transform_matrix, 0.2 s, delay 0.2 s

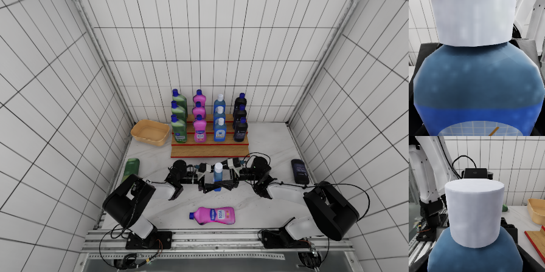R 218 1 224, 0 100 0, 100 0 0, 76. L 217 -7 186, 1 -100 -2, -100 -1 -1, 73. Camera -120 54 889, 64 0 -76, 0 -100 -1
right matrix: 0.002 1.000 -0.001 0.218 -0.001 0.001 1.000 0.001 1.000 -0.002 0.001 0.224; gripper: 0.076
left matrix: -0.006 -1.000 0.010 0.217 -0.018 -0.010 -1.000 -0.007 1.000 -0.006 -0.018 0.186; gripper: 0.073

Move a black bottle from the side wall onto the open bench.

right matrix: 0.052 0.999 0.003 0.216 0.031 -0.005 1.000 -0.002 0.998 -0.052 -0.031 0.212; gripper: 0.092
left matrix: -0.062 -0.998 0.009 0.219 0.018 -0.010 -1.000 -0.009 0.998 -0.061 0.018 0.201; gripper: 0.057
